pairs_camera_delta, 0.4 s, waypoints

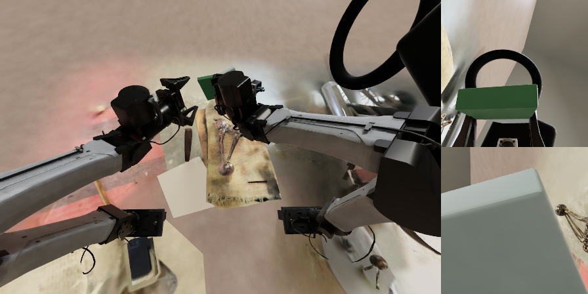R -7 -203 514, -33 -67 67, 16 66 74, 71. L -93 -162 470, 53 -66 53, -12 -68 -72, 94. Camera 857, 0 -35 -93

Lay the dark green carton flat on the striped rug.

R: position x=-7 y=+2 z=-16 rotation rx=+1.6 ry=-1.5 rz=+0.8 grip=-5 | L: position x=+7 y=-4 z=+9 rotation rx=+0.1 ry=+0.6 rz=+0.4 grip=+1
